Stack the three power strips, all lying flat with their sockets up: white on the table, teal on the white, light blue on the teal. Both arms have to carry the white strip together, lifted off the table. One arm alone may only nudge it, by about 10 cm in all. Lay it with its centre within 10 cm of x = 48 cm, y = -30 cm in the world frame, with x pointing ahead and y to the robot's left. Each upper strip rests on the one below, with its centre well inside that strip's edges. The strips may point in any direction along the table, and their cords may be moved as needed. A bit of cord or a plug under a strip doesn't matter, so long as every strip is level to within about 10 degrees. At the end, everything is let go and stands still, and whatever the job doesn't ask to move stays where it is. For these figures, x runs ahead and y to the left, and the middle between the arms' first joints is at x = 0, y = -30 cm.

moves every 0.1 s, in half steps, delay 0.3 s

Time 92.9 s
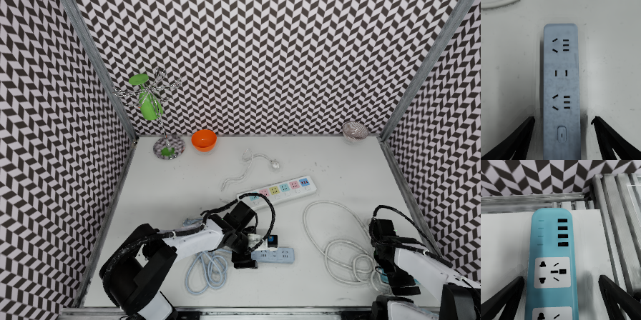C552 R626716303563577493492497400094 L509716321550586497494500400078

R500502506 L501518492
R500502504 L499518490494498502500
L499518488492498503500
R500502502500498500460 L497516490494500502460
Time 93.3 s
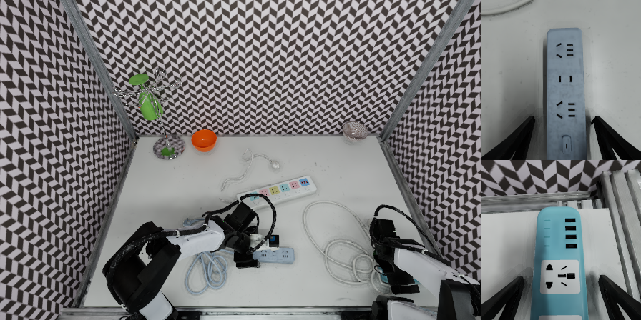C552 R626717305564577496493500400094 L511717322552585499494502400078

R500502500500500500460 L500510494496500500460
R500502500500500500460 L500504496498500500460
R500500500500500500460 L500502498498500500460
R500500500500500500460 L500502498498500500460
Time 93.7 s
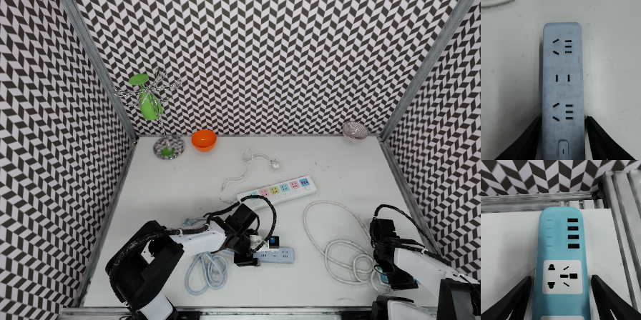C552 R626717306564577496494500400065 L510719321551586497494500400051

R498500500500500500460 L500502498498500500460
R498482502 L498482500
R496460506 L498462504
R495442508 L496442506
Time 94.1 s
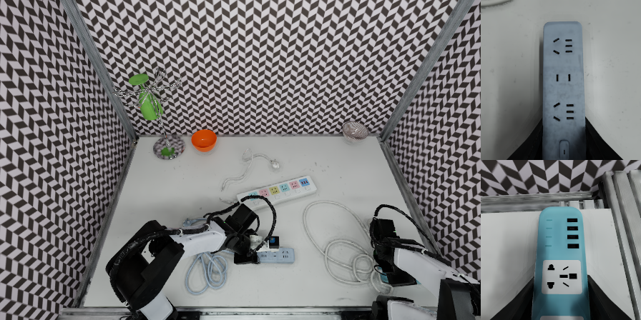C552 R626717306564577496494500400056 L510719321551586497494500400044

R495426514 L495424512
R495444510 L499430512
R496466500 L501442512506502494490
R498482494 L499462510506500496490
R498484500 L501468512506500496490
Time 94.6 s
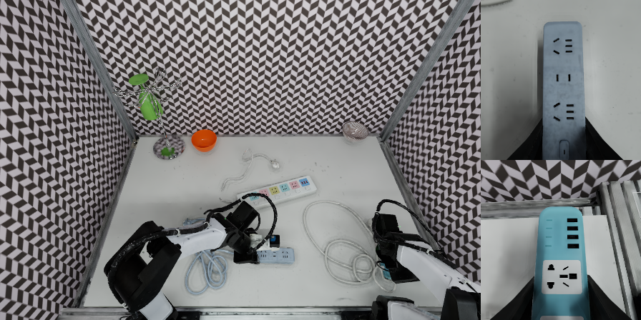C552 R626711307564577496494500400056 L510716320549587494494497400044

R498484504 L503466516508500493490
R498484506 L503466516508500493490
R499486508 L505468516508502493490
R501490508 L507476512506502496490
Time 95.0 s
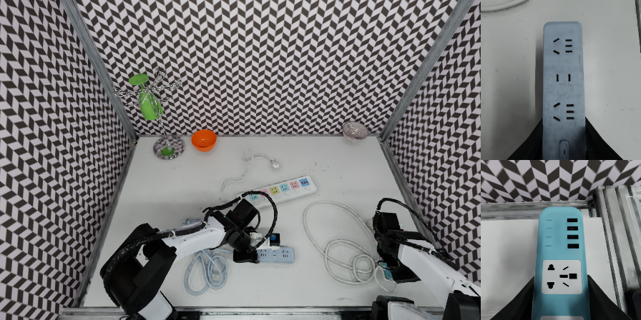C552 R626709306563577494494497400056 L509714319549587493494496400044

R500494504 L504488506
hold
hold
hold
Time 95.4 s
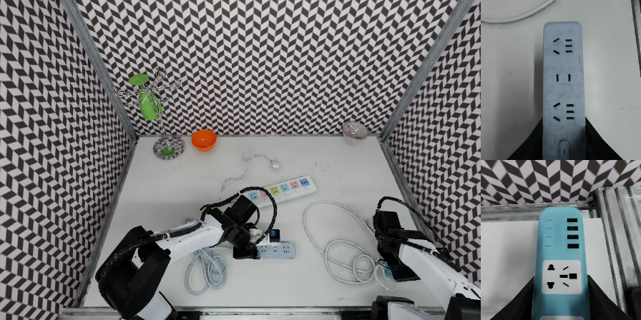C552 R626708307564577495494499400056 L510710321551586496495499400044

hold
hold
R496498506500494500490 L496496506
R495498510500488500490 L491492511500496500490
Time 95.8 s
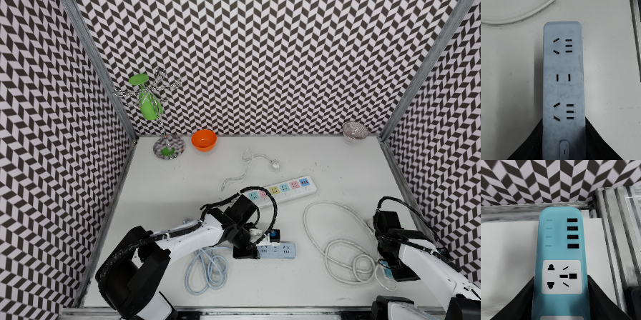C552 R626708307564577495494499400056 L510710321551586496494499400044

R487494519500474500490 L477478522502492500490
R480494525500464500490 L468468530502490500490
R474494532498454500490 L456454539502486500490
R472498532496450500490 L451450543500486500490
R479506521494462500490 L462466527498490500490
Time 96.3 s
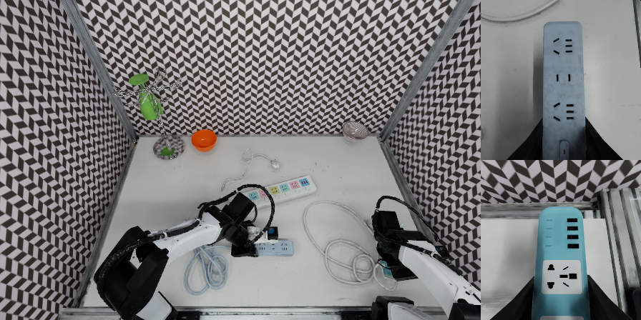C552 R624706309564577501500501400056 L508708324551586497497499400044

R477510522494460500490 L460472529496490502490
R474510526494454502490 L458474533496490502490
R477512522496462502490 L466478528496492502490
R474508528498460502490 L467482542498490502490
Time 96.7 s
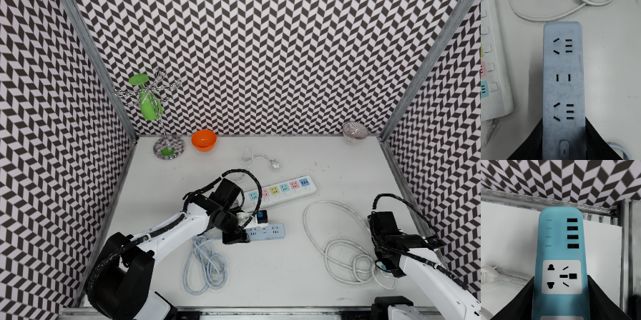C552 R621704313563576515522501402056 L501700331552585504506501400044

R470510532496454502490 L467488548496490502490
R474512528496462504490 L474496538494492502490
R472508532498458504490 L471504552494490502490
R468508536498454504490 L471508554492490505490
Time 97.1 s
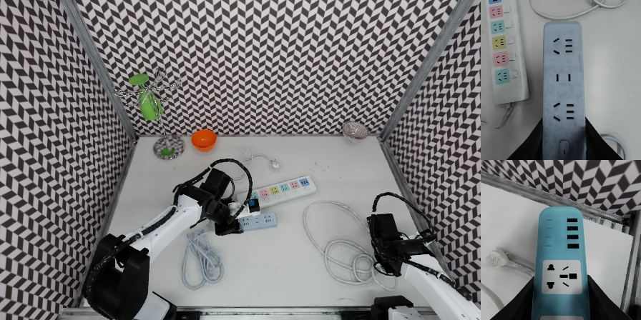C552 R618703316560576525539499408056 L495695338552585507512501401044

R470510532500460504490 L479510545492492503490
R466508536500456504490 L473508554496488502490
R463506541500450504490 L472506556494488502490
R468506536502458504490 L477508548494490502490
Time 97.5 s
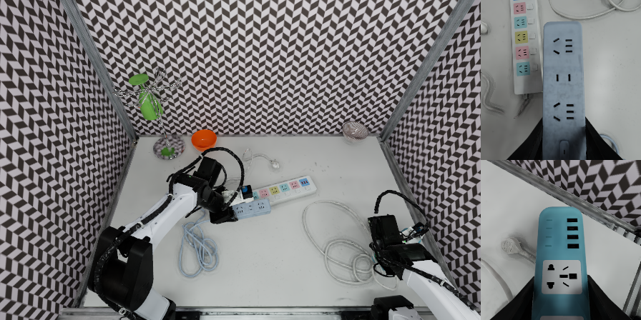C552 R615702319555577534555498416056 L490693347552585511519501402044

R465504540504452506490 L477508552494490502490
R461502545504448506490 L479510545494490502490
R455500551504440506490 L483512539494492502490
R453496555504438506490 L484514533494494502490
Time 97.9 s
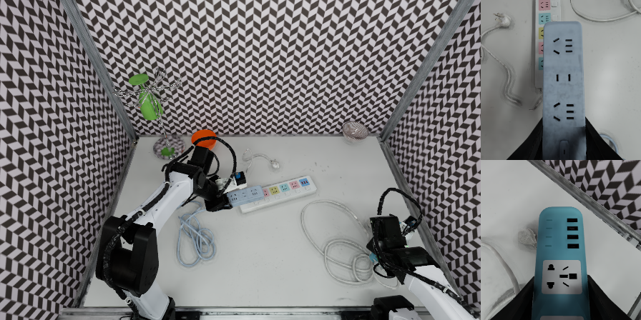C552 R612701323548577542570496428056 L486691357551585515526501403044

R452494557506436506490 L491518515492496503490
R448492560508434505490 L496518506492498503490
R446488564510432505490 L500518500494500500490
R444484566510430505490 L500518500494500500490
